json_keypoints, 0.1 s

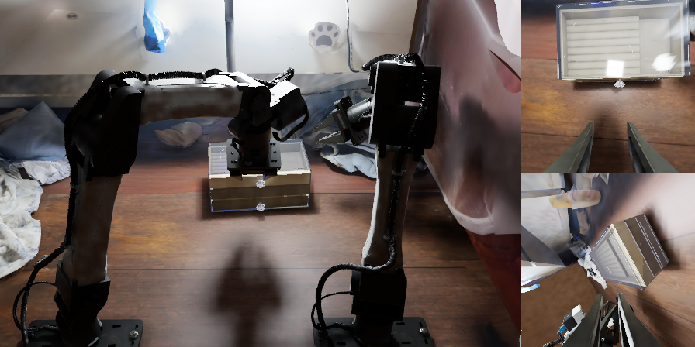R 411 -193 175, 26 77 -58, -46 -43 -78, 21. L 294 -44 151, 42 3 -91, 5 -100 -1, 44. Camera -555 -53 761, 81 -1 -58, -1 -100 0
{"right": {"points": [379.8, -285.3, 245.3, 420.7, -184.1, 191.3, 401.6, -201.8, 159.4]}, "left": {"points": [242.8, -48.3, 259.8, 295.2, -76.1, 150.7, 292.1, -12.5, 151.6]}}

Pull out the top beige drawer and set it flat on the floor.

{"right": {"points": [380.3, -282.9, 241.7, 419.0, -179.3, 190.9, 399.7, -195.5, 159.3]}, "left": {"points": [246.9, -66.2, 259.2, 303.6, -91.2, 151.9, 299.0, -29.4, 153.0]}}
